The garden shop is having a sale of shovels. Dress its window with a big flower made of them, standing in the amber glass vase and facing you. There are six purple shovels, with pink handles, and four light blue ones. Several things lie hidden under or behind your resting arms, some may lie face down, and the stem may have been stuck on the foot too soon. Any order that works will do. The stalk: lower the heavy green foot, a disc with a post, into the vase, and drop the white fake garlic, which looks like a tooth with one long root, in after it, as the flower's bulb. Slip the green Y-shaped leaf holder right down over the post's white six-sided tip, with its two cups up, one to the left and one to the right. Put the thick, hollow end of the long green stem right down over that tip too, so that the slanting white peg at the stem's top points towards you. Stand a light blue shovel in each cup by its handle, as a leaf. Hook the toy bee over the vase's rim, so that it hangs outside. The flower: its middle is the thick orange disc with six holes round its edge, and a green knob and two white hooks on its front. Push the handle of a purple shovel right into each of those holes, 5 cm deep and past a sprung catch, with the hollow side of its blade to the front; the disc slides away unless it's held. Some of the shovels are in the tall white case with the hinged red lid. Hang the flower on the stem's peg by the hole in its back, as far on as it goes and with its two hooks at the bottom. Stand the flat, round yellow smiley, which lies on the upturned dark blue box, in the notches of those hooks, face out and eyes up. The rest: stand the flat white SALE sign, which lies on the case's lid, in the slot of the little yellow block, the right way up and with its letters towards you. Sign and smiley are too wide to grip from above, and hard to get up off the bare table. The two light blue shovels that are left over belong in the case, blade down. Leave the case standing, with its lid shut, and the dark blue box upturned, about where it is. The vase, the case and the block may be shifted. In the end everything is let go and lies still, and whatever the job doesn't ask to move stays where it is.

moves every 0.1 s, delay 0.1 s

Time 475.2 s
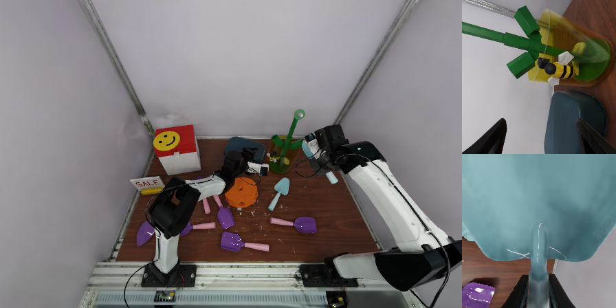C550 R586634350534579551579446531019 L533655379571518568509594466079

R438474555519484491490 L496511501
R437472555520485492490 L497510501
R435472555520486493490 L498506501
R435472555520486494490
R435472556519487495490
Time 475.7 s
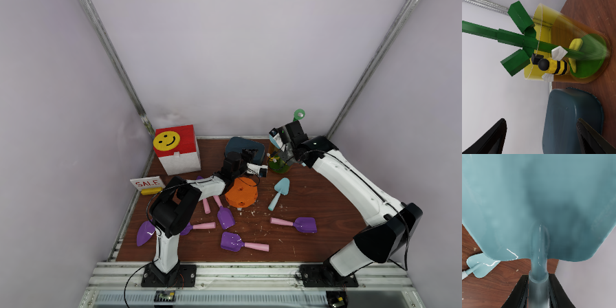C550 R560634368528568568561433542019 L532657379570520568507594466079

R438472559519487496490
R439472562520487496490
R445474565520488496490
R449475568520488495490
R465480562519490496490
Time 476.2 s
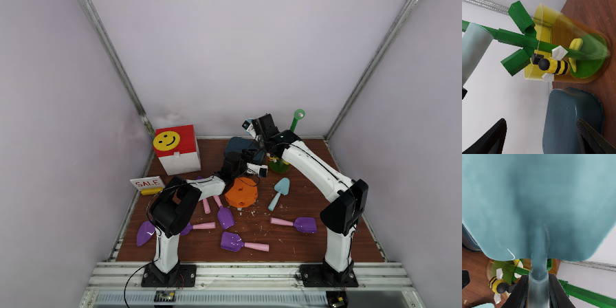C550 R536634390518556581547423543019 L532657379570519568507594466079

R479484553518491497490
R498492532515494499490
R510495519513496502490
R510492510511498503490
R503474505511499505490
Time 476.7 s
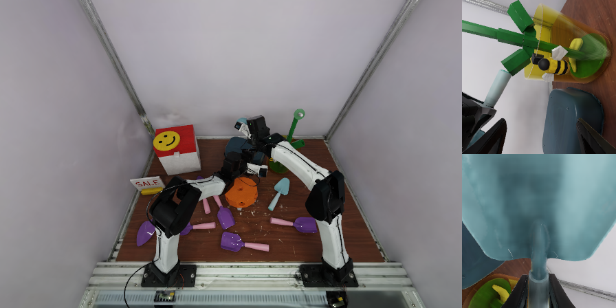C550 R531643403513548587536416541019 L532657379570519568507594466079

R506466504510502505490
R506465503510502505490
R506466502509502505490
R506467502509502505490
R504469501508502505490
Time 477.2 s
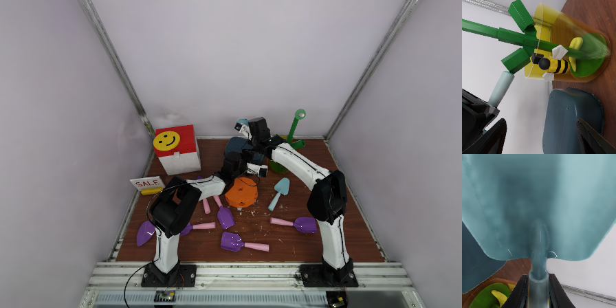C550 R532643404512546588536415539019 L532657379570519568507594466079

R502477500506501504490
R498488500504500502490
R497498500
R497504500
R498506500
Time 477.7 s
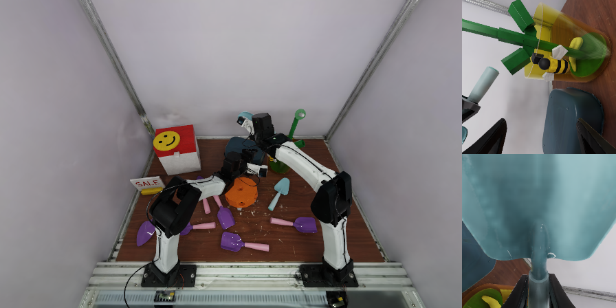C550 R533635405511539591540414532019 L532657379570519568507594466079

R499506500
R499506500
R499506500
R500505500
R500504500
R500502501
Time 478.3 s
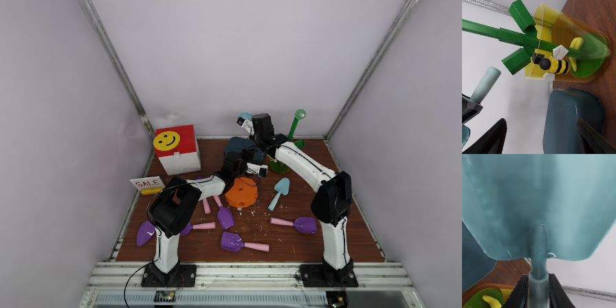C550 R533635405511540591540414532019 L532657379570519568507594466079

R499502501
R499501501
hold
R503505502500501501490
R505508503
R505508503499502501490
R503509502
R503508502
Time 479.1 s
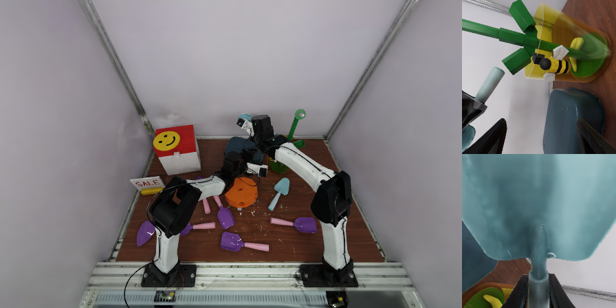C550 R533637405512540591540414533019 L532657379570519568507594466079

R503511502
R504513502
R504512501
R505509501
R504505501
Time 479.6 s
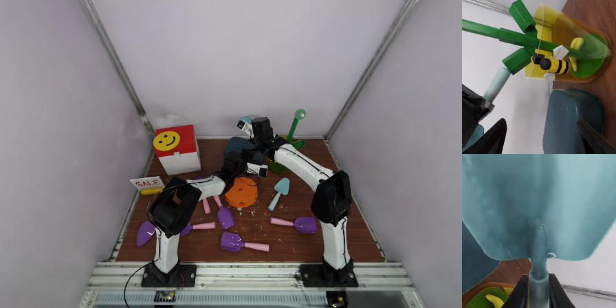C550 R533640405512540591540414533019 L532657379570519568507594466079

R504504500
R505504499
R505504499
R505504499
R505504499
R505504499
R504504499
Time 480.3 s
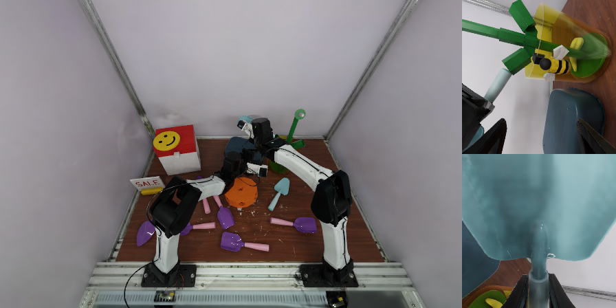C550 R533640405512539591541414531019 L532657379570519568507594466079

R504505499
R504505499
R504505499
R503505499
R503505499
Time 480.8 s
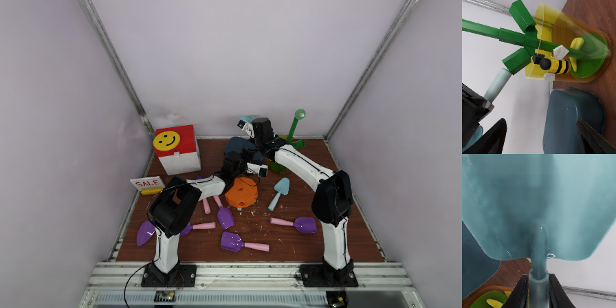C550 R533640405511539591542415532019 L532657379570519568507594466079

R503505499
R504502499
R504499499
R504499499
R505499499
R506500499500501499490
R507501499500501500490
R508501499500501501490
R510502500501502502490
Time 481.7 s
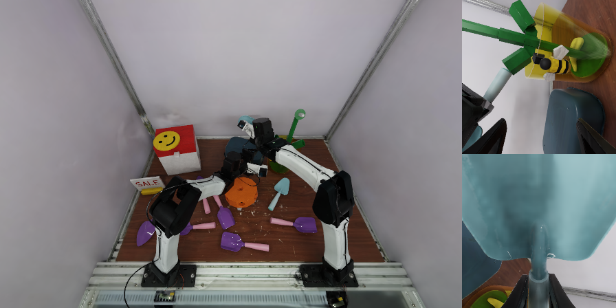C550 R533640405510540591542415532019 L532657379570519568507594466079

R509502501
R508502501
R506503502
R497499502
R490495501502498501490
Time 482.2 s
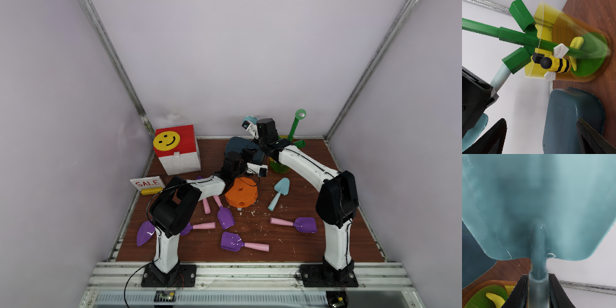C550 R538642405513541590544416532019 L532657379570519568507594466079

R490495501502498501490
R492496501502498501490
R494495502
R494496502
R495496502
R495496502
R495495502
R495496502
R495496502
R495496502
R496496502
R496496501
R497497501
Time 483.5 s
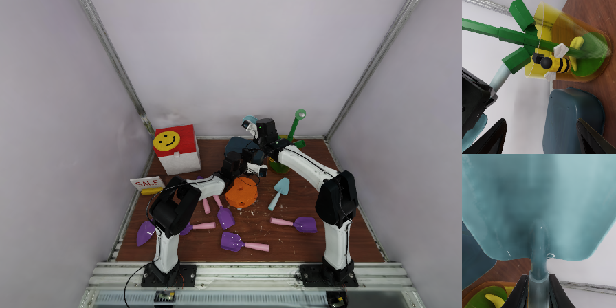C550 R538641405513540591544416531019 L532657379570519568507594466079

hold
R504502501
R504503501
R504502501
R503502500
R502502499
R501502499
R504502498500500502490
R507501497501500506490
R509500497502500509490
R511500495503500512490
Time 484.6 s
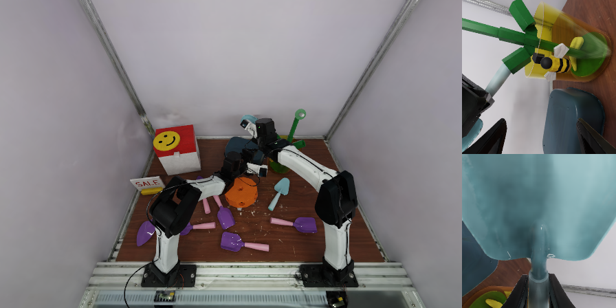C550 R536640405511538592545416529019 L532657379570519568507594466079

R512499494503500514490
R511498494503500515490
R511499494503499516490
R512500492504499516490
R514501491504499516490
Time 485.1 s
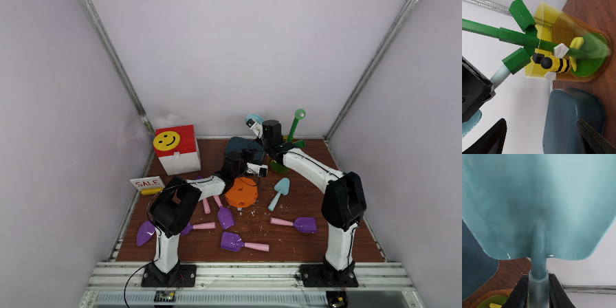C550 R541640404507535593556421526019 L532657379570519568507594466079

R513501492504499515490
R509498493503499512490
R506498493503499510490
R506499493502499508490
R508501492502499507490
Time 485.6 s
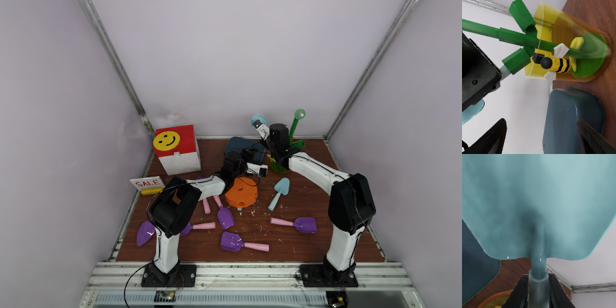C550 R545641403503533594564427523019 L532657379570519568507594466079

R509502492501499506490
R509503492501499505490
R506500493501499505490
R503497494501499504490
R503497494501499504490
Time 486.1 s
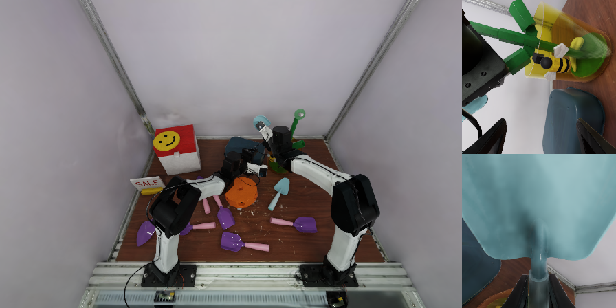C550 R547643403502532595567429523019 L532657379570519568507594466079

R503497494500499504490
R503498494500499504490
R503498494500500504490
R503498495
R502499496
R503499498
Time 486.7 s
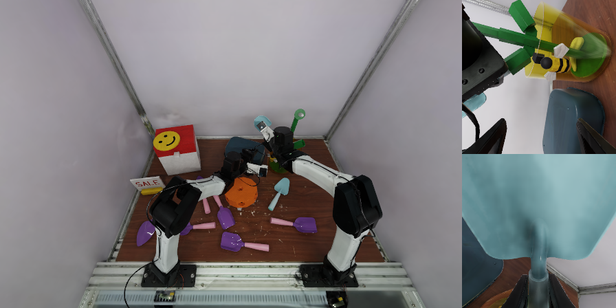C550 R547642402499532595569431523019 L532657379570519568507594466079

R503499498
R503499499
R502499499
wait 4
R501500500500500499522
R501500500500500499522
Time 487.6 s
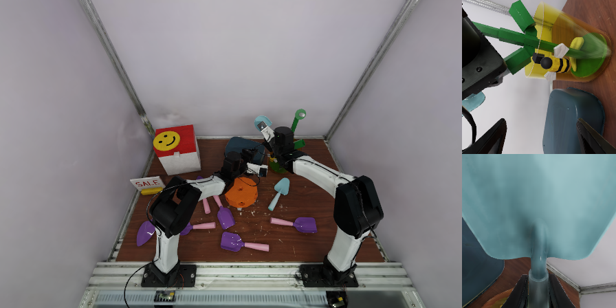C550 R547642401499532595569432523020 L532657379570519568507594466079

R501500500500500499519
hold
hold
hold
R500495488
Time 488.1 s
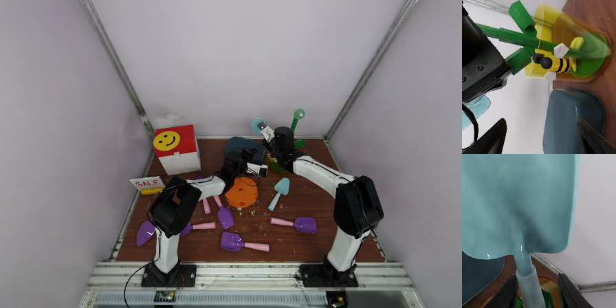C550 R548642401500532595569432523040 L532657379570519568507594466079

R500491476
R500484464
R499477460
R496477469498500503500
R495483479494501505500
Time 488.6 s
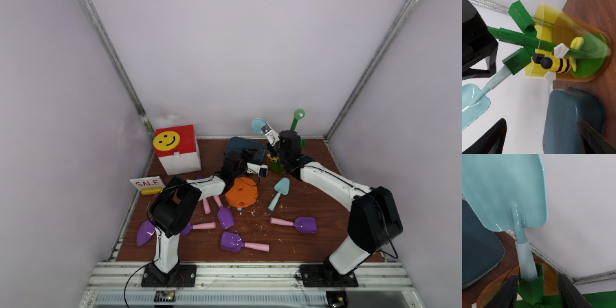C550 R550637390500531595569431522040 L532657379570519568507594466079

R500501484485503511500
R502513482478505516500
R504523474473508521500
R505528467470510524500
R508533461468513525500
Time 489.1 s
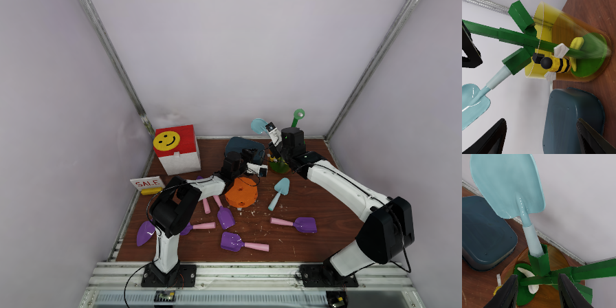C550 R551636382500548587579446530040 L532657379570519568507594466079

R509536458467515524500
R509535453467518523500
R508533450467519522500
R509529448468522521500
R510526447469524520500
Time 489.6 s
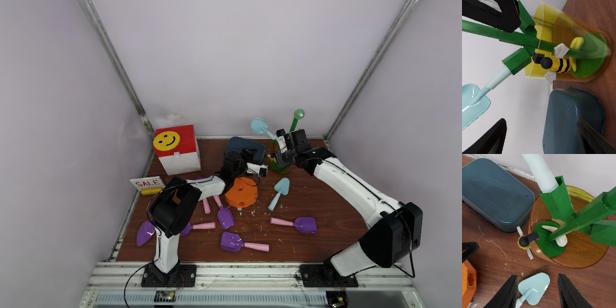C550 R556647368500578563594479526040 L532657379570519568507594466079

R509523447469526518500
R508521447469527516500
R506519448469528514500
R505520450469529512500
R503523454469531509500
